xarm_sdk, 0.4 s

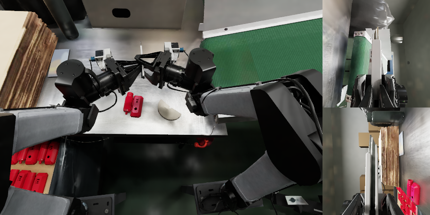R 395 18 194, 48 88 -2, -2 -1 -100, 38. L 383 19 196, 52 -85 -1, 3 0 100, 13. Camera 57 5 577, 43 -9 -90, -10 -99 5
right.set_servo_cartesian([395.1, 17.7, 193.9, -90.9, 1.0, -28.5])
right.set_gripper_position(343)
left.set_servo_cartesian([383.0, 19.4, 196.1, 90.7, 1.5, 31.5])
left.set_gripper_position(114)

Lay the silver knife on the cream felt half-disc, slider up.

right.set_servo_cartesian([408.0, 5.5, 194.1, -90.8, 0.7, -33.8])
right.set_gripper_position(341)
left.set_servo_cartesian([383.0, 19.4, 196.2, 90.7, 1.5, 31.5])
left.set_gripper_position(0)
